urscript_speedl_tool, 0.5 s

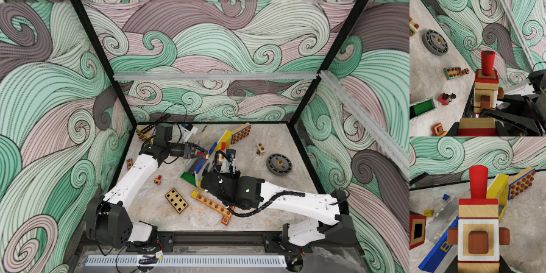R 66 592 353, -5 41 91, 99 16 -2, 30. L -7 570 395, 98 21 2, 19 -82 -54, 31. Camera 876, -1 76 65, 100 1 0

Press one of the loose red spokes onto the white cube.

speedl(in_tool([-0.003, -0.001, 0.003, 0.00, 0.00, -0.01]), a=5) # right
rq_move(255) # right
speedl(in_tool([-0.002, -0.002, 0.023, -0.01, 0.00, 0.00]), a=5) # left
rq_move(255) # left
